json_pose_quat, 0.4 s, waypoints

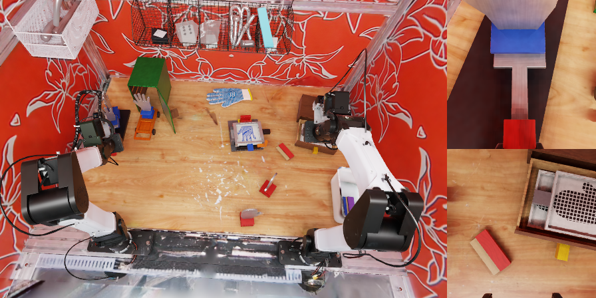R 366 -307 169, 50 0 -87, 1 -100 0, 40. L 355 422 57, 66 21 -72, 31 -95 1, 20. Camera -118 -13 857, 50 1 -86, 6 -100 2
{"right": {"position": [0.366, -0.307, 0.169], "rotation": [0.001, 0.966, 0.004, 0.258], "gripper": 0.040}, "left": {"position": [0.355, 0.422, 0.057], "rotation": [0.057, -0.915, -0.149, -0.371], "gripper": 0.020}}

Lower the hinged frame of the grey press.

{"right": {"rotation": [0.002, 0.966, 0.004, 0.258]}, "left": {"position": [0.343, 0.422, 0.032], "rotation": [0.059, -0.923, -0.157, -0.346], "gripper": 0.000}}
